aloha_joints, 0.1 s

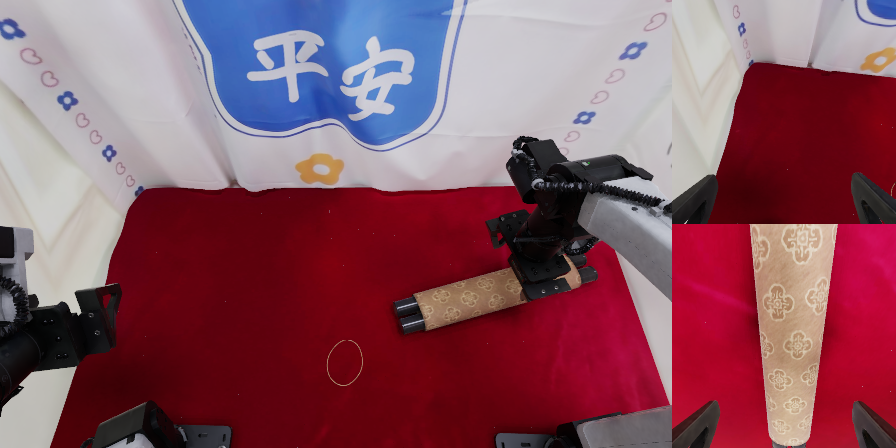R joints 12 92 71 -69 0 85, 274 -253 105, 0 -1 -100, -96 -28 0, 94. L joints 26 36 71 -78 14 12, 149 337 298, 75 9 -66, 13 -99 1, 94. Camera 5 11 718, 50 5 -86, 3 -100 -4
[0.459, 0.623, 1.238, -1.361, 0.252, 0.211, 1.00, 0.208, 1.606, 1.239, -1.202, 0.004, 1.491, 1.00]

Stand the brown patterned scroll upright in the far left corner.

[0.428, 0.617, 1.237, -1.342, 0.218, 0.180, 1.00, 0.215, 1.627, 1.103, -1.065, 0.002, 1.497, 1.00]
